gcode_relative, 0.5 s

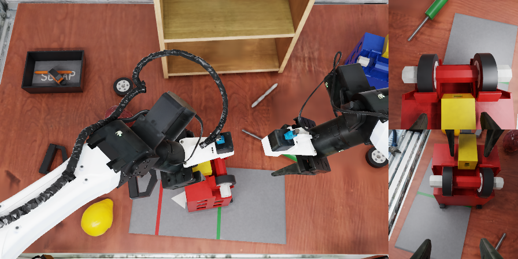R 231 -137 181, -12 70 -70, 98 18 1, 50. L 228 13 154, 9 -51 -85, -99 -16 -1, 54. Camera 22 22 855, 37 0 -93, 0 -100 0

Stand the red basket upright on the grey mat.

T1 G91 G1 X0.0 Y-0.3 Z-0.3 A-0.2 B0.0 C-0.1 S51.0
T2 G91 G1 X-0.2 Y0.3 Z-0.6 A0.0 B0.0 C0.0 S53.1
